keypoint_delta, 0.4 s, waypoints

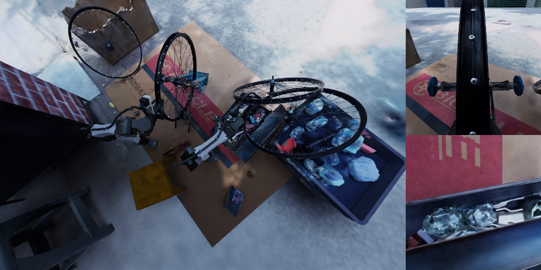R 59 860 220, -9 91 41, 77 -19 60, 38. L -291 565 298, 30 14 94, 95 3 -30, 27. Camera 1003, -11 98 19, 99 11 0

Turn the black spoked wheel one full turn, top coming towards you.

R500499498494505487517500504 L480562466501499499513501498
